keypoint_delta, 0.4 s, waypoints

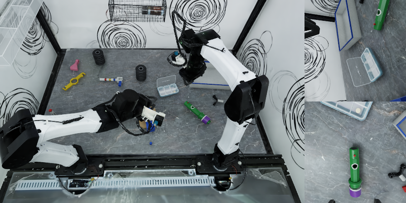R 184 650 524, 2 100 9, 76 -7 65, 40. L 23 670 421, 69 43 59, -19 89 -42, 30. Camera 860, 2 85 53, 100 -3 0

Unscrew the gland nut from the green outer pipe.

R553635467505498474510502482 L555569552526454508535457461
